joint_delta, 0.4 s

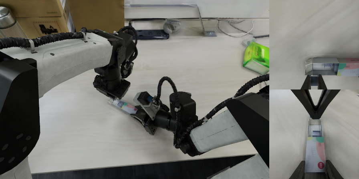R joints 16 98 12 52 -35 -20, 269 -50 17, 49 74 -46, 83 -56 -1, 31. L joints -32 116 87 -60 0 2, 323 26 43, 1 -1 -100, -56 -83 0, 11. Camera 44 1 543, 52 -9 -85, -9 -99 5

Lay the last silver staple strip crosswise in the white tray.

R500500500500500500497 L493500495516499482495
